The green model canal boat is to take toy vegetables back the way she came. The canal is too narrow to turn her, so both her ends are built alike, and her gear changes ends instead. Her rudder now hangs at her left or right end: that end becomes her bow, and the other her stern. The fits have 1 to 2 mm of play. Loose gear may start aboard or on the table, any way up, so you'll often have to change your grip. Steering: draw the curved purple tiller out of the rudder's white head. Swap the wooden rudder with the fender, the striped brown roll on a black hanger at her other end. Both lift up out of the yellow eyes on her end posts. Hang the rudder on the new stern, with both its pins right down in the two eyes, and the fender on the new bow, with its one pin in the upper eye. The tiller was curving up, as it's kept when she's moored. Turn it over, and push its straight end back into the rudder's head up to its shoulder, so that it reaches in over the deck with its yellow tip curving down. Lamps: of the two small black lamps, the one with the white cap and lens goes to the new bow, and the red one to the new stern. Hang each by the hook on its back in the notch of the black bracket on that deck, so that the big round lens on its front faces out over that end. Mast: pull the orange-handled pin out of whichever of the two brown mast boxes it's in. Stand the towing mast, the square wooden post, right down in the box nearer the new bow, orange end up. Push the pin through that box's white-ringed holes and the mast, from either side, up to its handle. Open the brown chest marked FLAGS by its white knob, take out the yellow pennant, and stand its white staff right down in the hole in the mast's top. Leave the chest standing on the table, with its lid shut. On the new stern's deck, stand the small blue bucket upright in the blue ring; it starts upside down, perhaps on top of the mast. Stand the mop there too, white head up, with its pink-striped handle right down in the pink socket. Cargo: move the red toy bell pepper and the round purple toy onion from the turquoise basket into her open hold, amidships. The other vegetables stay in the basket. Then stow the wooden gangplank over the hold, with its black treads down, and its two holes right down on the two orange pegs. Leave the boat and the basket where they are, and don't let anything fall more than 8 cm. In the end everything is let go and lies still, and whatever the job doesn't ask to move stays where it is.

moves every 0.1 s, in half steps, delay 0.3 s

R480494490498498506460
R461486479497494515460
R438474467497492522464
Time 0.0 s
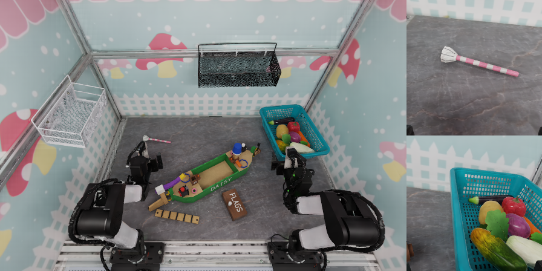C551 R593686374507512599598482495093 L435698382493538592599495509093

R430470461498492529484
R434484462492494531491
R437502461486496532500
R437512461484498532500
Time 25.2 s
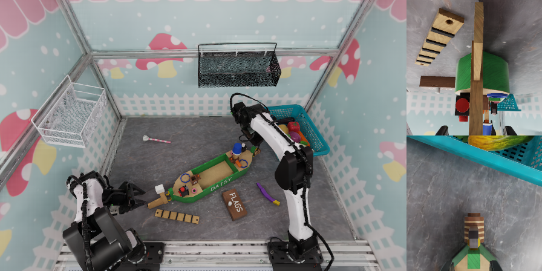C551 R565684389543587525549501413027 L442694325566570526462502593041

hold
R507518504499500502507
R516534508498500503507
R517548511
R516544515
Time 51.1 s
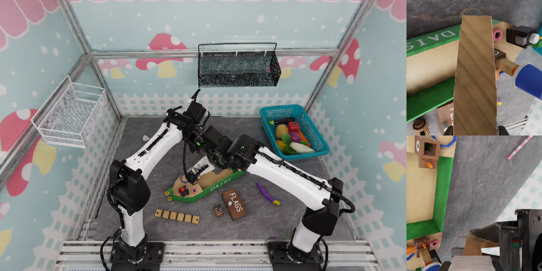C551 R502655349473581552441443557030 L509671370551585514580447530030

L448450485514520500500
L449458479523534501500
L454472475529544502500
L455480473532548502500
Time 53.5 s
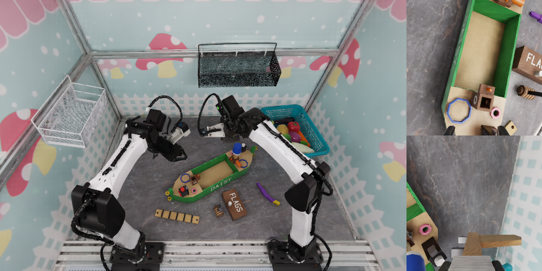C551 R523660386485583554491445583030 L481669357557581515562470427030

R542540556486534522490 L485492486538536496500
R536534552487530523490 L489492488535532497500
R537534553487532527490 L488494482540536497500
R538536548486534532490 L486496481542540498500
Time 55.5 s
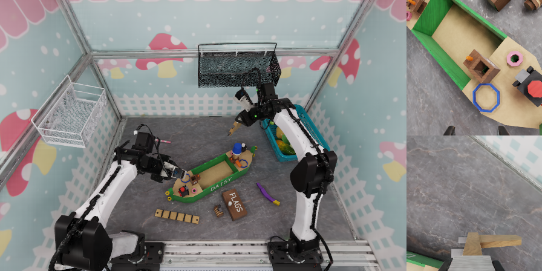C551 R541664408449572547572506569030 L477680344560578519466546418030

R553518477491514499490 L548494522530524517500
R555526474491512492490 L556496513525526516500
R562532471491512485490 L567498503521528519500
R552528474494510484490 L559498500516524515500
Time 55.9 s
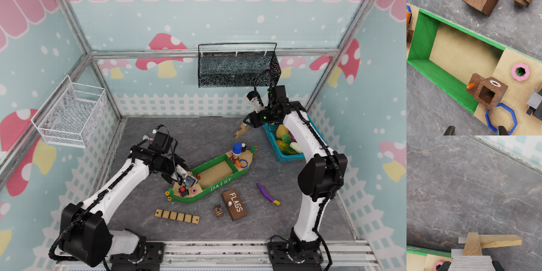C551 R551666405451573547579513560030 L486683344555582516447549431030

R553528470492508483490 L557504489505522518500
R553530466491506480490 L555508478495520523500
R545528465489504483490 L544510476491516521500
R547530461489504483490 L537516457482516524500
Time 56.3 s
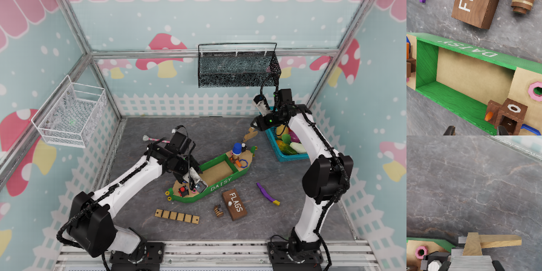C551 R560670404460578548584509554030 L496683343550585514432549445030

R545530460488504482490 L527520448476514530500
R537532457488504485490 L528520442472514532500
R528528461490502486490 L524524434471514534500
R508524462491500492490 L509522434471510534500
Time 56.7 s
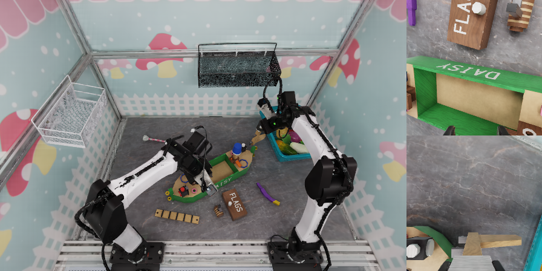C551 R569674401471583547586502550030 L506685338541591503420537452030

R492520468493498496490 L502518439474508533500
R489516473 L492510457482502524500
R490510479 L488510459483502522500
R489506483 L489510462485500523500
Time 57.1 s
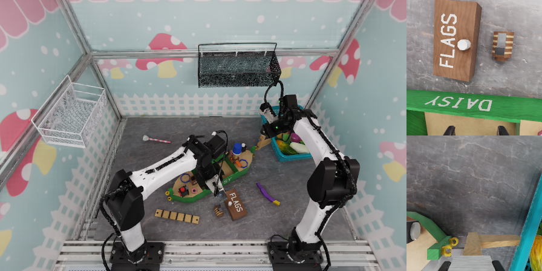C551 R573677397477586545587498548030 L513688330527596488412520458030

R488504485 L492508468488500518500
R487504484 L492512468488500518500
R487504484 L489512473490500515500
R488502490 L491512477490500515500
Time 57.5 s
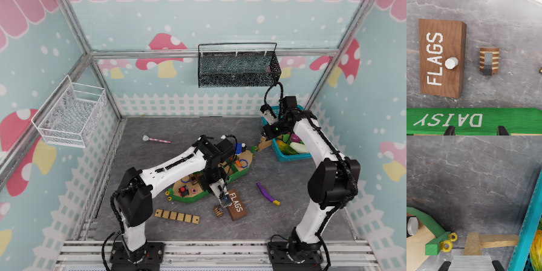C551 R573678397478587545588498548030 L515689325519597482409511460030

R490500493 L491510480492500512500
R495502497 L489512483493498510500
R497502498 L490514486495496508500
R496500499 L490518486495496508500
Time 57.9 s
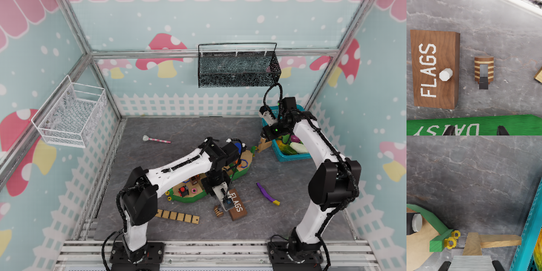C551 R572678395477587544587498549030 L515690323515597479408506461030

R496498499 L489518488496496507500
L489518488496498507500
L488514490496498507500
L491510492496498507500
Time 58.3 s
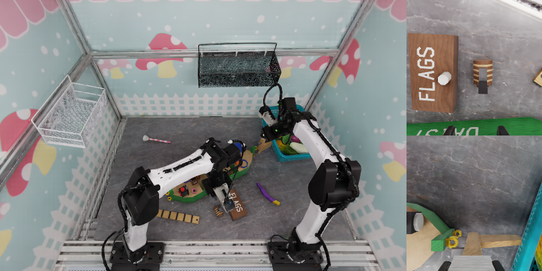C551 R572678395477587544587498549030 L515691322514597478408504461030

L489510491496498507500
L489510491496498507500
L490508493497498505500
L493508496
L495504497
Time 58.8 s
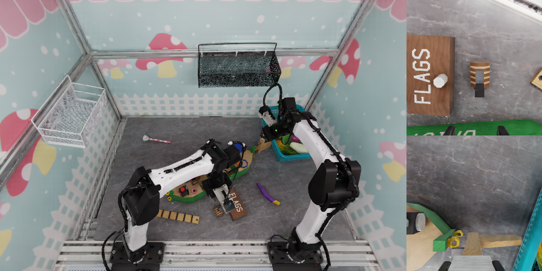C551 R571678395476587544587499549030 L515692321513597478408503461030

hold
hold
hold
hold
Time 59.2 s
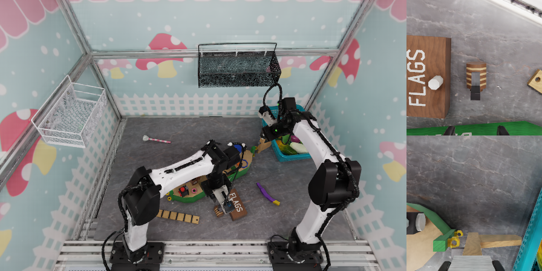C551 R571678395476587544587499549030 L514692321512597477408502460030

R496502499
R492504497
R488508497499500502490
R489510495
R494508498
R498506499
hold
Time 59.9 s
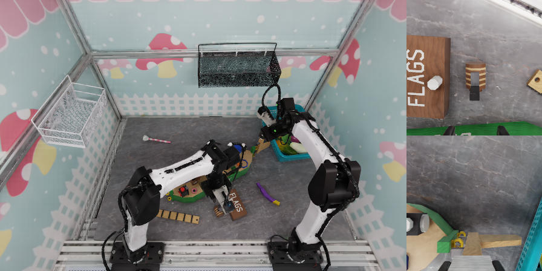C551 R569679394476587543586499550030 L514693321511597477408501460030

hold
hold
R501504498
hold
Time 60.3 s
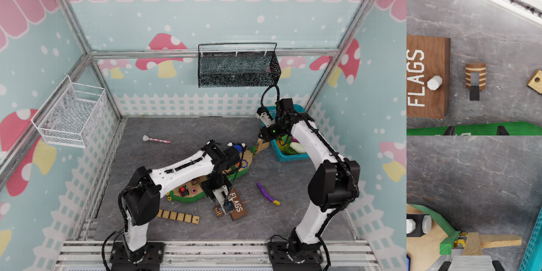C551 R569679394475587543587499550030 L514693321511597477408501460030

hold
hold
hold
R503500502
R506500502
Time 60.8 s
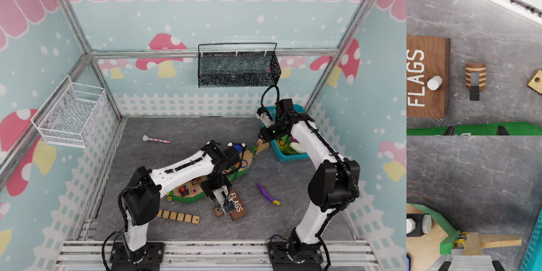C551 R569679394475587543587500550030 L514693321511597477408501460030

R506500502
R506502502
R506500502
R506500502
R506500502
R506500502
R506500502
hold
hold
hold
R502502501499498502490
R503502502
R503502502
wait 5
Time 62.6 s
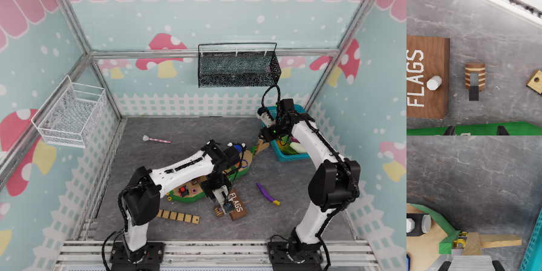C551 R569679394475587543587500550030 L514693321511597477408501460030

hold
hold
R502508501
R500516500
R500520500
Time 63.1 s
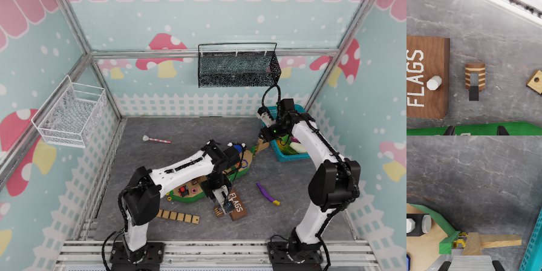C551 R569679394474586544586500550030 L514693321511597477408501460030

R500526500
R500534500
R500540500
R500544500
R501540503
R499538504
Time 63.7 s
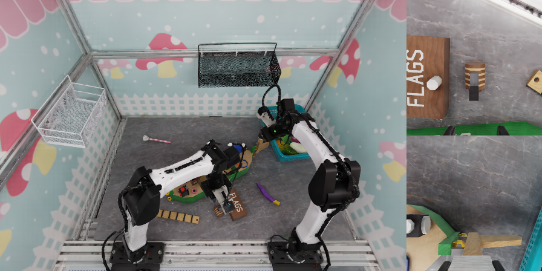C551 R570679394474586544586500550030 L514693321511597477408501460030

R498540503
R496540502
R496534502
R497526501
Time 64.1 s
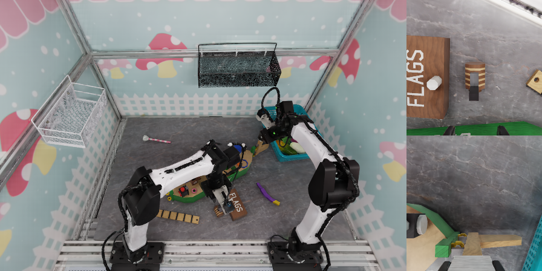C551 R570683394474586543586500550030 L514693321511597477408501460030

R497524501
R497522501
R499518502
R499512502
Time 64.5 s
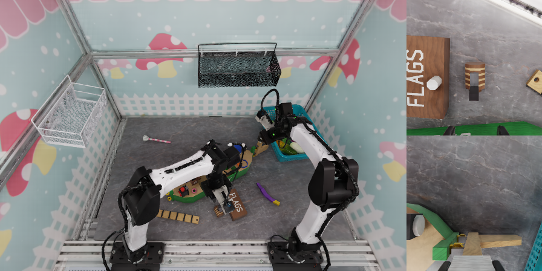C551 R570685394474587543586501550030 L514693321511597477408501460030

R499510502
R499510502
R502510501
R502510501
R502510501
R500510500
R500510500
R500510500
R502510501
R502506501499500497516 L502518497499498502500
R500502500500500500516 L505534492
R500502500500500500514 L509546489497498501500
R503500495 L516548494498496499500
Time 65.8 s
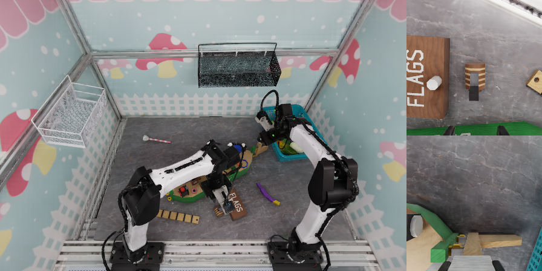C551 R570686394474586543586501550030 L513693321511597477408501460030

R502496494 L520544499
R501498491 L520542499
R503482485 L520544499
R507468478 L518544498
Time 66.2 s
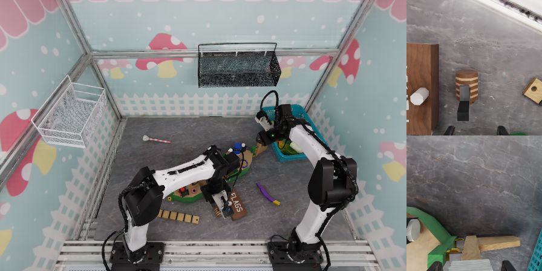C551 R570686395474586544586500550044 L513699318509596475408498460030

R509468479 L519536500
R509456479 L515526503
R510442480 L514518504
R511434483507500500500 L509514504
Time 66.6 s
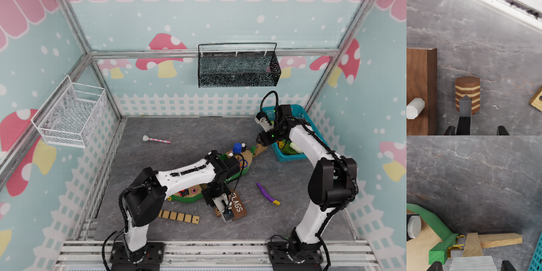C551 R570687394474587542586501550044 L513703317509597476408499460030

R510430485509500501500 L509514501
R509434487509498501500 L509514501
R509440487507498500500 L507512500
R508446488506498499500 L504508501
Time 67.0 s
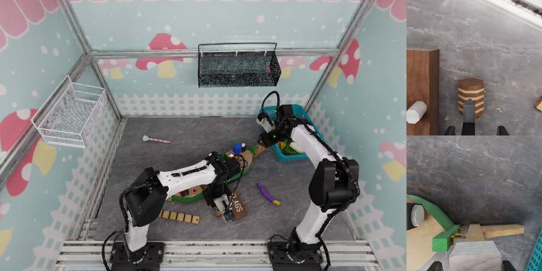C551 R571686392474588540587502550044 L514704317510597476409500460030

R506446487506498499500 L503502499
R509444487507500500500
R508448488507500500500
R507450490507500500500
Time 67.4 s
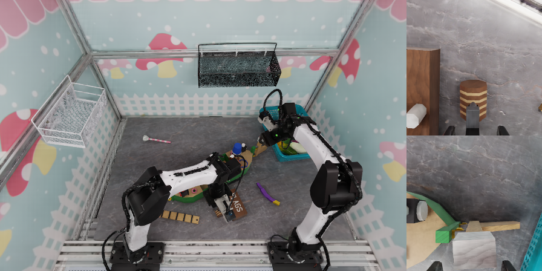C551 R572682391474588540586502550044 L515706317510597476409499459030

R504454493507498500500
R503458495507498500500
R503458495507500500500
R503458495507500500500
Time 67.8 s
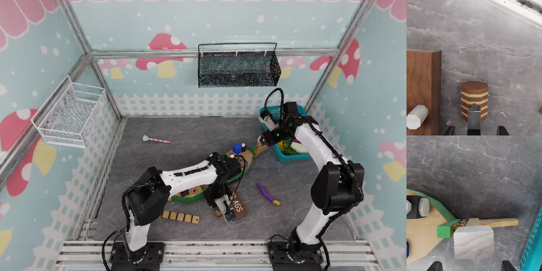C551 R572681390475588540587502550044 L515706317511596475409499459030

R502462497507500500500
R502474497506500499500
R501492498
R501506498
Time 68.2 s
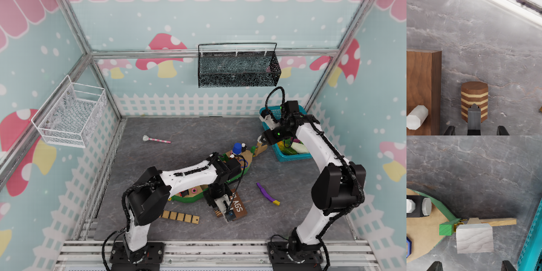C551 R572677390474587542586501550044 L515706317511596475409499459030

R500508500
R500506500
R500506500
R500506500
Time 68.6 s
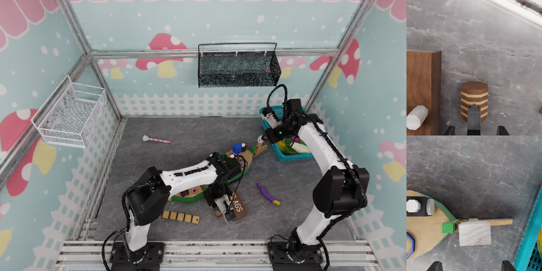C551 R573675389474586543586500550044 L515706317511596475409499459030

R502506501
R502506501
R502506501
R500506500
R500506500 L500500500500500500470
R502506501 L500500500500500500470
R502506501 L500500500500500500489
R502506501 L498500499501500503492
R500506500 L498500499502500501492
R500506500 L498500499500500500492
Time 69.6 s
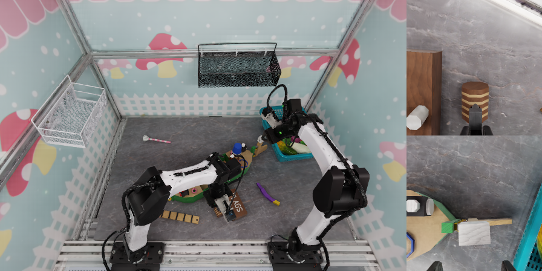C551 R573675389475586543586500550044 L516706317511596475409500459009

R499506502
R500504500
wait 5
L499484502
L498470499
L490450493502492504492
L484432487506486506492
L473424480511474509492
L460420469517464511492
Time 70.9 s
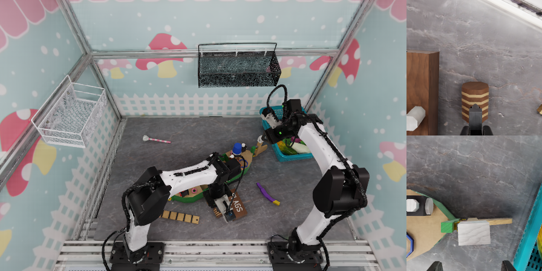C551 R573675389475587543586500550044 L515706316509596474409498458009

L449428464519454515492
L439442462520448518492
L435456467520444518492
L435462472523444515492
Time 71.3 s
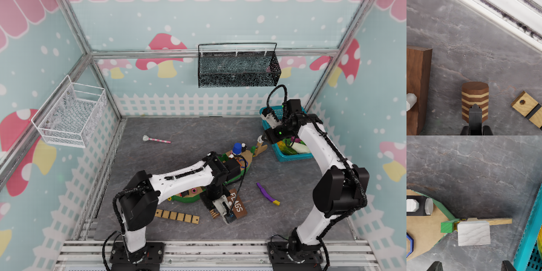C551 R573676389475587543586500550044 L510696311507598479416495446009

L434464476526442512492
L437464480527442510492
L435466486527440506492
L436470489526440505492
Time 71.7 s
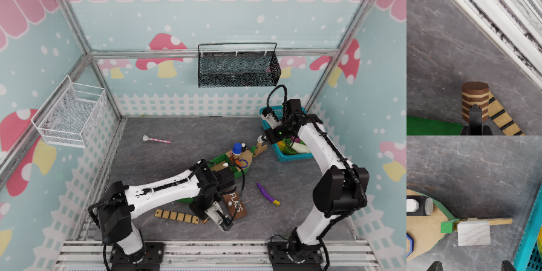C551 R573676389475587543586500550044 L499691304502599488432493427009

L433474492528440501492
L437476495529440500492
L436480499528440497492
L438482503529440495492
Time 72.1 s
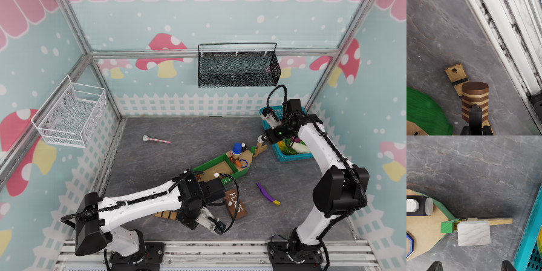C551 R573676389475587543586500550044 L489688299500600499454499411009

L439486506529440492492
L440488508530440491492
L441492514529440488492
L444494521529440485492
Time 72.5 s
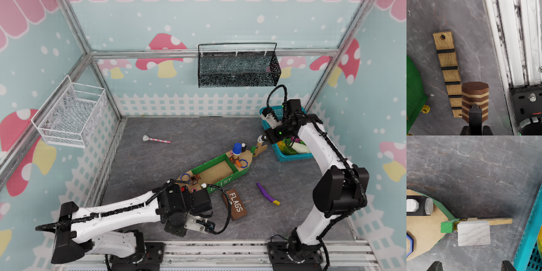C551 R573676389475587543586500550044 L478687296499600509479508403009

L450500529521440485492
L454504537517440485492
L467510555504444486492
L477514568494450487492
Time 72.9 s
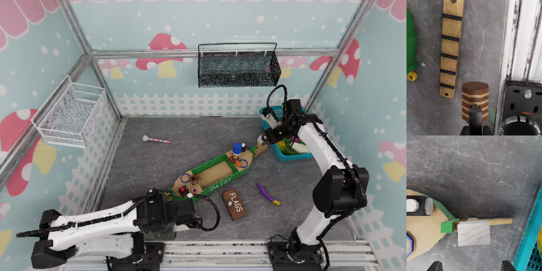C551 R573676389475587543586500550044 L470687296500599517503517401009

L492512578489464481492
L505512580488484475492
L509508582494498470492
L506504585499504468492
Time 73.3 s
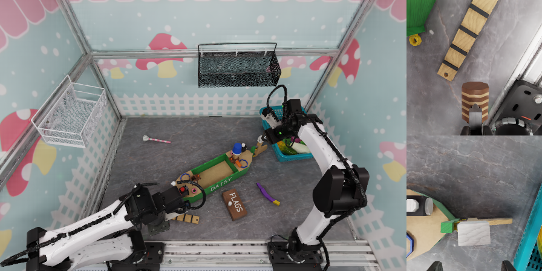C551 R573676389475587543586500550044 L461691304498599513541513410009

L501498582506508468492
L498494577512512470492
L504490560515514477492
L505488551516514482492
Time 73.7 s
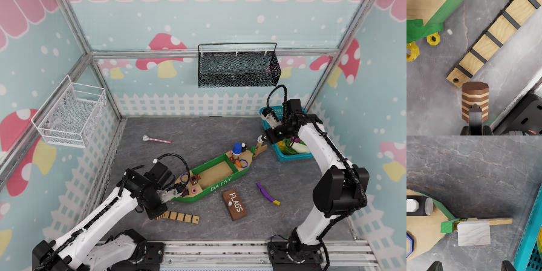C551 R573676389475587543586500550044 L458694313507600505552501415009

L506488547514512485492
L498488547515508488492
L498488547517506489492
L502486544517506489492
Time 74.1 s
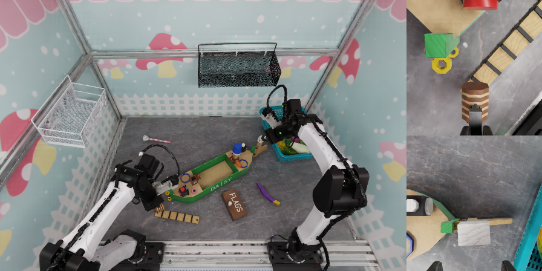C551 R573676389475587543586500550044 L456694320518598506551496414009

L505486544515506491492
L510486543514504493492
L516486541516504494492
L517484540515504495492
